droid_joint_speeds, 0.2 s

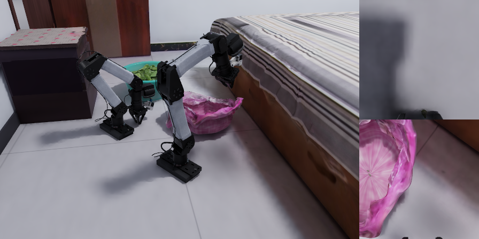R joints -13 76 98 -84 -7 -11, 272 -272 324, 48 1 -88, 0 -100 -1, 23. L joints -15 61 22 -52 0 -16, 113 199 15, -2 1 -100, 1 -100 -1, 24. Camera -697 -878 797, 63 59 -50, 68 -73 0

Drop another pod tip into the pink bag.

[0.00, 0.00, 0.00, 0.00, 0.00, 0.00, 0.75, 0.06, -0.02, -0.07, 0.10, 0.04, 0.07, 0.76]
